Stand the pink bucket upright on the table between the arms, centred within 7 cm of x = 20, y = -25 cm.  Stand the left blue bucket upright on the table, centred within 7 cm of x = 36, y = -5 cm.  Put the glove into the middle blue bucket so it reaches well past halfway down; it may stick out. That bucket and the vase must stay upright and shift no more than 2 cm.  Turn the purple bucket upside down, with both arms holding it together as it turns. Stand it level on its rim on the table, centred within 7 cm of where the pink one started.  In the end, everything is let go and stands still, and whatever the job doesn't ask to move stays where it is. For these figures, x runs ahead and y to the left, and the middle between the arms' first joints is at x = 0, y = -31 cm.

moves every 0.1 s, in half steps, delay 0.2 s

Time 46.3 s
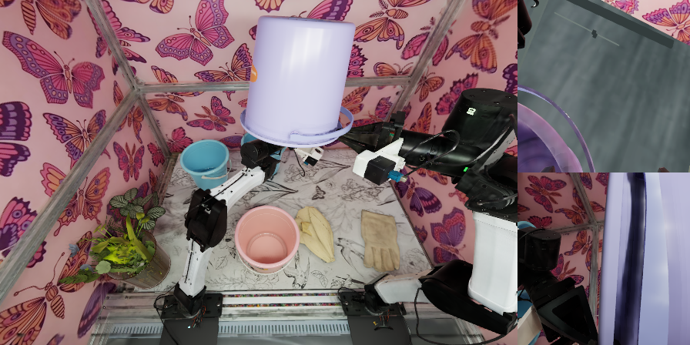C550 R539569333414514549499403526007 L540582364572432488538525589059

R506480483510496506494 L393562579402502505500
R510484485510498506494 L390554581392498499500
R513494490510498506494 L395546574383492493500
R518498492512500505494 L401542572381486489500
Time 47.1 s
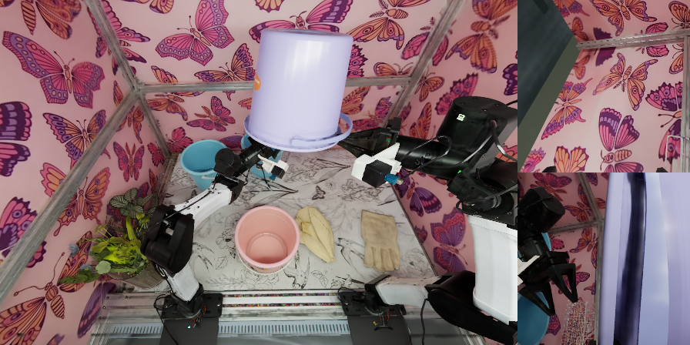C550 R543577336416517551498404529007 L519608381581462546529592525055

R557580536519516501494 L404592575373454482500
R560586544522520499494 L402590570377450482500
R562592548523524496494 L397578565385442480500
R563592550524528493494 L394566556391436479500
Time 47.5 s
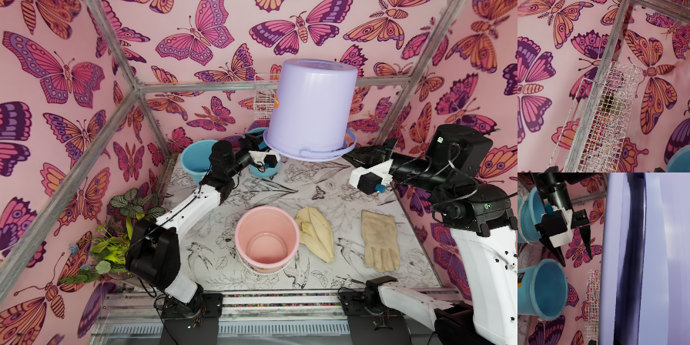C550 R553597345424520561501405532007 L510623391571499570530591470055

R565590553524532489494 L390574553392430481500
R569590557524536486494 L386594555392426483500
R578592561522542485494 L379616555391420486500
R584594563522546485494 L372626550393416489500
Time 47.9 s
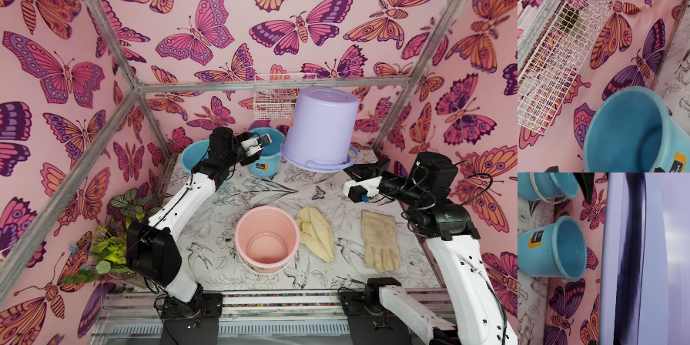C550 R563620354436525573501406533007 L499631400553534578547565440055

R587592564521546484494 L359628543399414493500
R587590564520548482494 L347626538404412497500
R586586566521546481494 L351608525424424499500
R586588571520546482494 L364592511442436503500
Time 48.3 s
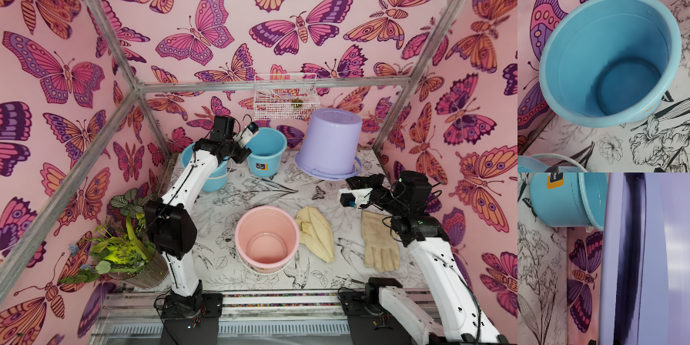C550 R576645363456532584501407536007 L483651411528571564570530436055

R588592574520546482494 L404554492463456503500
R589588576520544482494 L441512494483472503500
R586578575524540482494 L466486501499482503500
R585568576527536482494 L472480507504484502500
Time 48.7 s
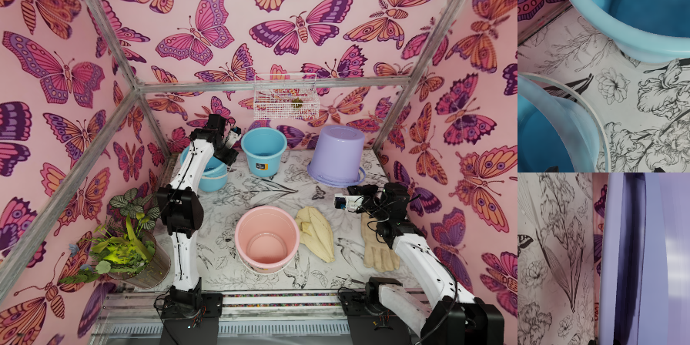C550 R587671372477541588501409542007 L468665412514587547583515447055

R575548572531530485494 L474480510506486503500
R566530568533524486494 L474478510508486502500
R552506556535518489494 L474476515508486502500
R540492546535514489494 L474478515508486502500
